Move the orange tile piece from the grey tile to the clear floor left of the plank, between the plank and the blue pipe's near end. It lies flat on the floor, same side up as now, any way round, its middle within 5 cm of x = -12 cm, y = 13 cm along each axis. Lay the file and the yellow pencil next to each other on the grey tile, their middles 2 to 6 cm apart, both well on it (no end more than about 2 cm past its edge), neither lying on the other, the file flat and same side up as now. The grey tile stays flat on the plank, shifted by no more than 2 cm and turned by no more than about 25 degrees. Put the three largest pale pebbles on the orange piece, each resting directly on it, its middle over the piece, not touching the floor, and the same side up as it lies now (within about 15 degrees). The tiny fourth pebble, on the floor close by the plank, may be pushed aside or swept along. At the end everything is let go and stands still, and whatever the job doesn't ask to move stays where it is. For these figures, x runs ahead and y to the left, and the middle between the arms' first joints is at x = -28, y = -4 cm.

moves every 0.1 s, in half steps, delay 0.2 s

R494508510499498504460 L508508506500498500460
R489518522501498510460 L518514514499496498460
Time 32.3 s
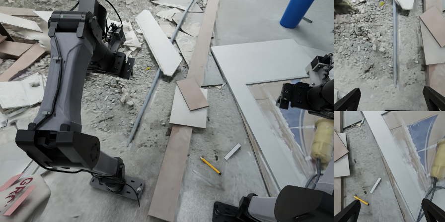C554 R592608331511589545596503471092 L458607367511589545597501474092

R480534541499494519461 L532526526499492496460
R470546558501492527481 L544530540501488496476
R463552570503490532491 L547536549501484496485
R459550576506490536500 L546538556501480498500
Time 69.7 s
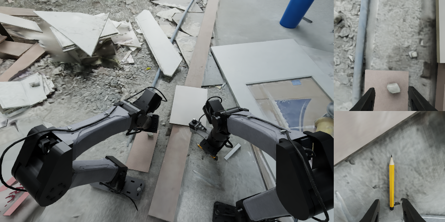C554 R540675327495600506570500571035 L479667353507590543599499485049

R497502513 L465500553473460491500
R497502511 L468496559474458489500
R498500507 L468494559475458486500
L468496557473456487500
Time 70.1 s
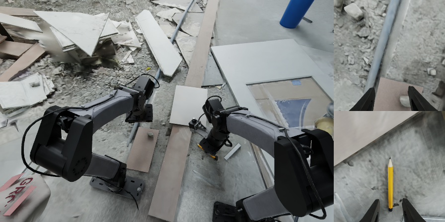C554 R540675328495600505570500571035 L470667363498595532600499508050

L467500553473456487500
L467502553472456487500
L466504549471454485500
L464502549469454486500
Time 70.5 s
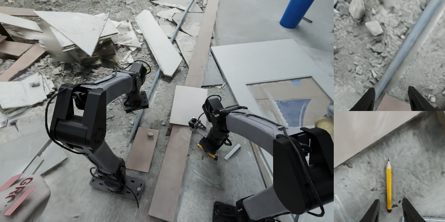C554 R540675328495600506570500571035 L465667374496597525596497528050

L465504547469452486500
L468504540469452486500
L471508529467452486500
L483508505472464487500
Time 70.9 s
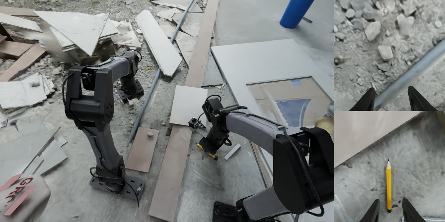C554 R540675328495600505570500571035 L458667386495599516587496549050

L487514497472470489500
L491520490474474489500
L491520498476478490500
L494524493481484491500
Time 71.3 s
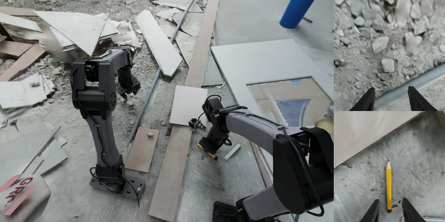C554 R540675328495600505570500571035 L453668394496600508576498565050

L496524487483490492500
L500524485485494492500
L501526487486494494500
L501530487486494494500
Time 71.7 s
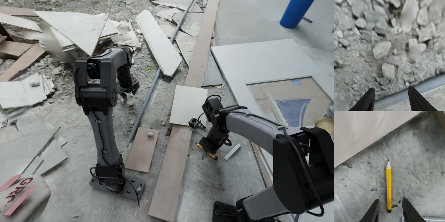C554 R540675328495600505570500571035 L452670396497600504571499570050

L499532490488494493500
L500530492490496492500
L500526492490496492500
L499524490490496492500
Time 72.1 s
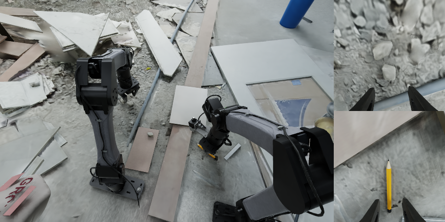C554 R540675328495600505570500571035 L452672395497600502571500570050

L501524487490496492500
L501522487490496492500
L503522487490496492500
L502522485488496493500
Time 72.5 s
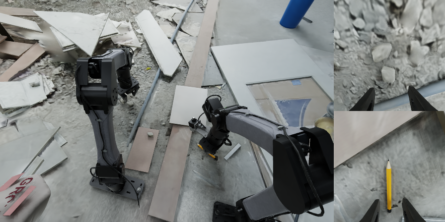C554 R540675328495600505570500571035 L451673396497600503571500571050

L500520485488496495500
L501512487491498496500
L501502489495498497500
L502496491
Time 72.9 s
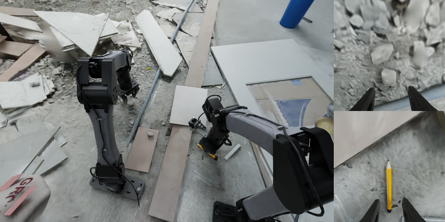C554 R540675328495600505570500571035 L451676396500600500570500571050

L502496491
L500496492
L499496496
L499496498
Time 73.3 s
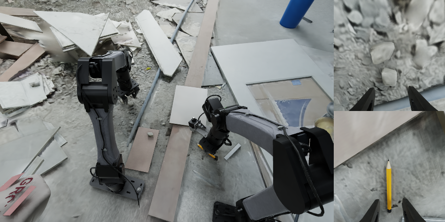C554 R540675328495600505570500571035 L452676395501600499569500572050

L500496500
L501496502
L499496502
L499496502
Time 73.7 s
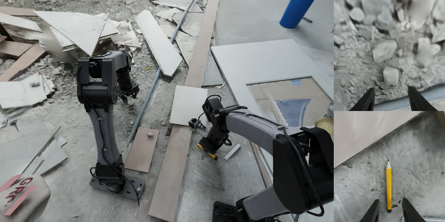C554 R540675328495600505570500571035 L452676394501600498569501572050

L499496502
L501496502
L499496502
L501496502
L501496502
L499496502
L499496502
R499512498 L499510502
R499520496 L497520505
R499524496 L497524505
R500528494 L497532505
R501530489 L497538505
R501532487 L498540507
R501530489 L498540509
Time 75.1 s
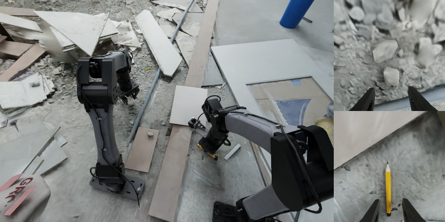C554 R539677329494600506570500571035 L452677394501600497569501572050

R501530489 L496542509
R501530489 L498546507
R501526489 L497544505
R501520489 L497540505
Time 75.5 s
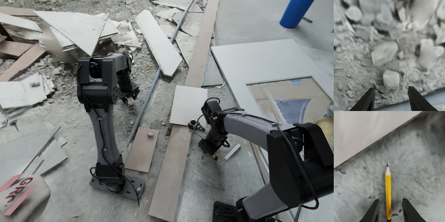C554 R539679329494600505570500571035 L452679394501600499569500572050

R501516487 L498534507
R503514487 L497532505
R502514485 L497532505
R502514485 L497532503
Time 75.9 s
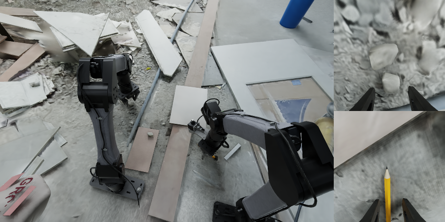C554 R539681329494600506570500571035 L452680394501600499569500572050

R503512487 L499526502
R502508491 L499516502
R502508491 L499504504
R502508491
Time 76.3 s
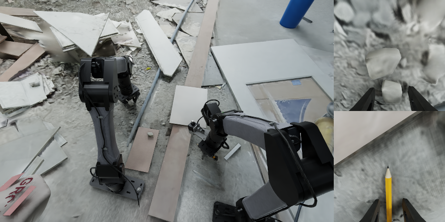C554 R539681329494600506570500571035 L451684394501600497569501572050

R502508491
R502496491 L501496502
R502486491 L501492502
R502486491499500498466 L501492502501502502460
R500486494500500500466 L499492504501502502460
R500486494500500500487 L499492502501500502475
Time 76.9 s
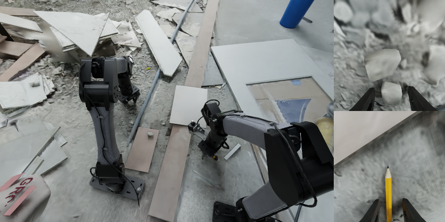C554 R539681329494600506570500571024 L451684394501600497569501572041

R500486494500500500495 L499492502501500502483
R500486494500500500495 L499492502501500502483
R500486494500500500495 L499492502501502502483
R501472496 L499480502
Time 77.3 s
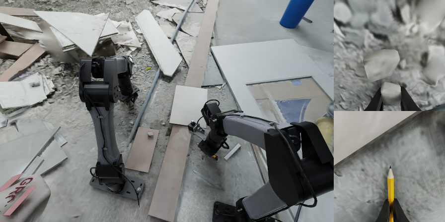C554 R539681329494600505570500571007 L451684394501600498569501572024

R499462498 L498468501
R497442503 L500448500
R495424512 L499430498
R493416519 L502420491
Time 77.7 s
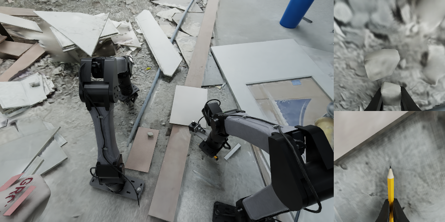C554 R540679327495600504570501571007 L451684394501600497569501572024

R493418519 L505414480
R494446510 L505424480
R498470501 L503434489
R500488494 L501450496
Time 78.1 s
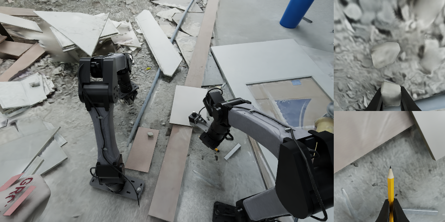C554 R539667331494600507570499571007 L451679393501600495569503572024

R499492498 L502458499
R497492503 L502458501506500500490
R496492507 L502458501506500500490
R496492507 L501462504506500500490
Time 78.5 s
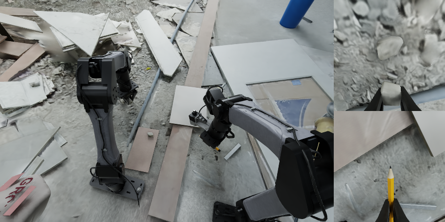C554 R539666330495600505570500571007 L451676392501600495569503572024

R496494507 L501472504
R497496505 L501488502
L501500498
L501506498
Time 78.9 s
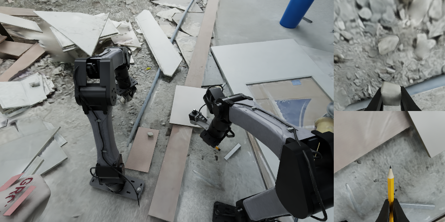C554 R539665330494600505570500571007 L451671393501600498569501572024

L502504499
L502504499
L502504499
L500504500
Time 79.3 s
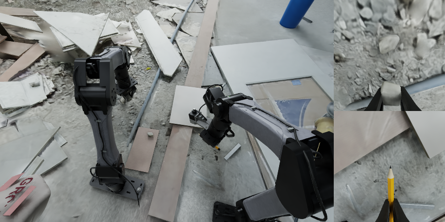C554 R539664331494600506570500571007 L451671392501600498569501572024

L500504500
L500504500
L500504500
L500504500
L500504500
L500504500
L500504500
L500504500
L500504500
L500504500
R495500512500508500495 L507498479500510500490
R489498526500516500495 L514494459500522500490
R481498545499526498495 L520488436500532500490
R478504556498536499495 L524476429504538501490
R478508562495542497495 L524472435510540499490
R480508562495546497495 L524478437510540499490
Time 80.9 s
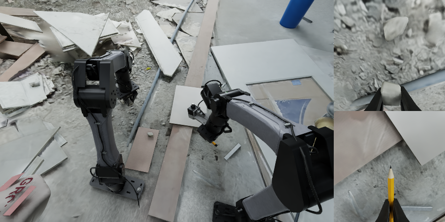C554 R536663336494599508575500566007 L454671385500600494575504566024

R482506563496548495495 L520488445508544498490
R484506561496548495495 L517494450506548498490
R485506560496548493495 L519498447506552498490
R487510560494548493495 L521500442508554498490
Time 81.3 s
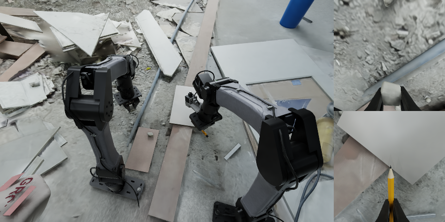C554 R530662347493599509587502549007 L458668373500600495586503551024

R489510559493550491495 L524500435508554498490
R491512558493550491495 L526500435508554498490
R491512558493550489495 L525502433508552498490
R491514558493550489495 L525504433506552498490
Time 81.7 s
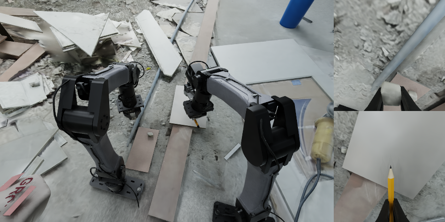C554 R525660358493599510596504529007 L461668362499600495596502529024

R493516556493550489495 L523506433506552498490
R494518552492548488495 L522508436505552496490
R500522539492548488495 L518514445505550496490
R506528529492546488495 L516518454503548497490
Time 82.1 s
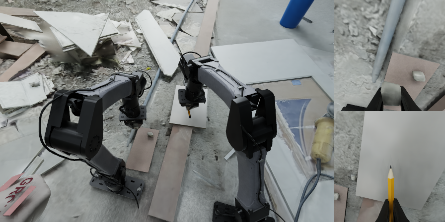C554 R520659370494599511600505507007 L466668350499600496600501504024

R511542518490534488495 L514530467503534497490
R514552515492522488495 L512540476503522497490
R514556513492512488495 L508542485505512496490
R513552511494506487495 L509534493507506496490
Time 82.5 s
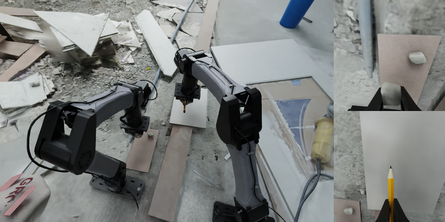C554 R518660376496599510599506488007 L468671341498600496599501484024

R514544513497504488495 L509528504509504495490
R515538508499504488495 L508524508509502495490
R513536509501502489495 L507522509507502496490
R513540509501502489495 L504524507507500496490
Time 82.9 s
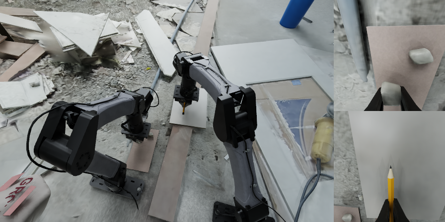C554 R518664376497600507599504485007 L468676339498600495598501480024

R515538508501502489495 L504520505505500496490
R516544506499502490495 L503522503
R516548506499502488495 L503522503
R516546506499502488495 L502522501
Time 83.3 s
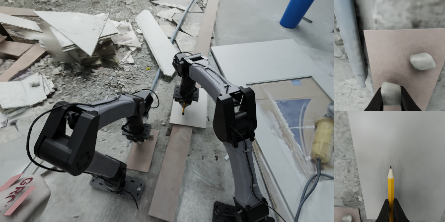C554 R517665376497600507599504484007 L469678339499600498598501480024

R516544506499502488495 L502518499
R516544504499502488495 L502516499
R516544504497500488495 L502514499
R513538503497500490495 L501514498
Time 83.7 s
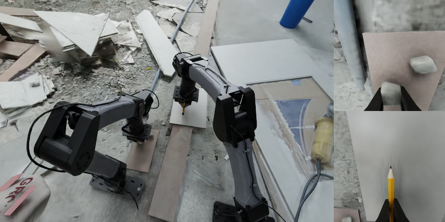C554 R518666377497600508599504484007 L469679340499600499598501480024

R509522504 L501514498
R507504502 L501512498
R505500503 L502506499
R505500503
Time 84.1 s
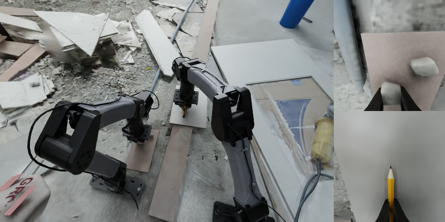C554 R519671377501600506599500484007 L469680340499600499598501480024

R505500503
R504500501
R504498501502500499524 L499500498498500499518
R502498501502500499524 L499500498498500499518
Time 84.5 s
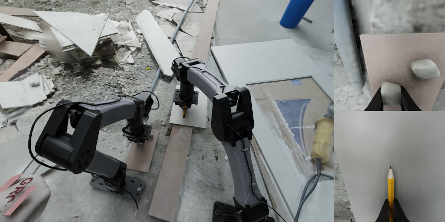C554 R519671377502600506599499484007 L469681340499600499598501480024

R501498502501500502518 L499500498498500499515
R489498505502500508500
R487478504500500508500 L501478498
R487456504500500508500 L501458498
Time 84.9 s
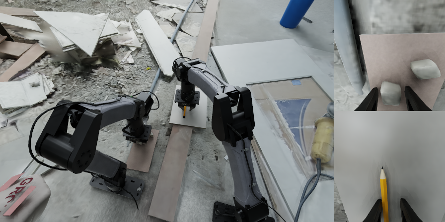C554 R521671376506600506599495483029 L469681340499600499598501480040

R490428501500500508500 L500432500
R493406496500500508500 L500410508
R514422467495508505511 L490412530504502499509
R533446441491516505511 L476430540500502500509
R552468419489522505506 L464456549496504501505
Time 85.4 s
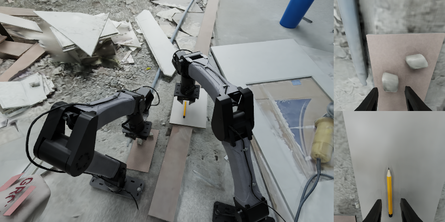C554 R520662380504599512599498483032 L469674341499600499598501480042

R559456421498528507500 L464476556494506502500
R559446442511532509500 L466488563494510502500
R556450455516532512500 L467488569498510501500
R552460457515532510500 L467486576499510498500
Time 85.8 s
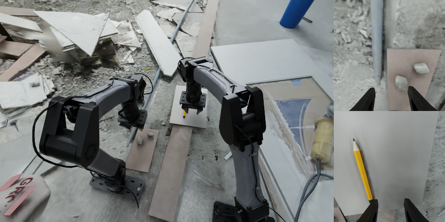C554 R528665366508600500597493476040 L464669350499600499598500482049

R552468457515532508500 L468486579501510498500
R552470457515532508500 L467486582504510499500
R554470456515532508500 L468486579504510499500
R556468455515532508500 L466486580504508499500
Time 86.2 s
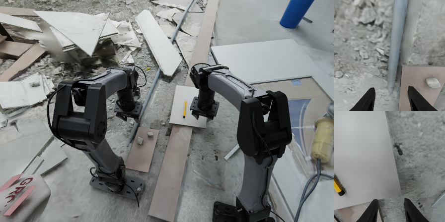C554 R538665356507600501592493462040 L459669361499600497598500481049

R556470455514532506500 L467488582502508499500
R556474454512530507500 L464490580502508499500
R555476452512530505500 L465490576500508500500
R556478449512530505500 L463490570498506501500
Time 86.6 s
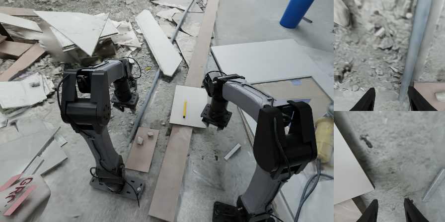C554 R548665347507600501585495448040 L454669375499600499598500480049

R556478449512530505500 L463488570496506499500
R555482452511534503500 L463490568496506499500
R552486455511536503500 L462492565496506499500
R532484473511528503500 L473492537494506500500
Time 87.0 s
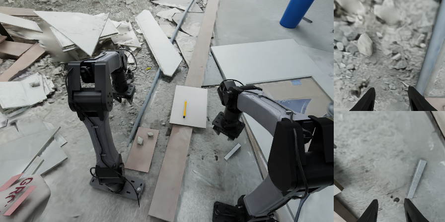C554 R557666337507600501577495436040 L449669388500600500598501479049

R526494480509518504500 L476500527494506500500
R522500488511512503500 L479504522494506500500
R523508485509508502500 L479508529494504500500
R518500491509506502500 L479506522
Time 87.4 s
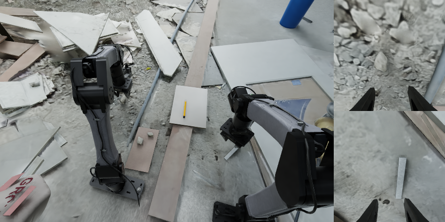C554 R563669331507600501568496427040 L445670396500600500597500477049

R511496503511502503500 L485508513
R506494507513500503500 L488510503
R504494507511498503500 L492510502
R502494508511498501500 L490512503
